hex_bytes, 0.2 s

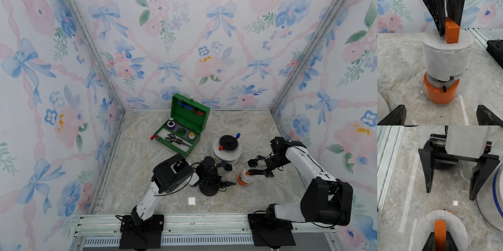R 321 767 298, -61 79 -9, -14 1 99, 12. L 248 840 308, 97 24 -3, -4 0 -100, 83. Camera 902, 1 79 61, 100 -1 0

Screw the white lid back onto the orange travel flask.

7F67FA81180B801804FED800800800800800800173
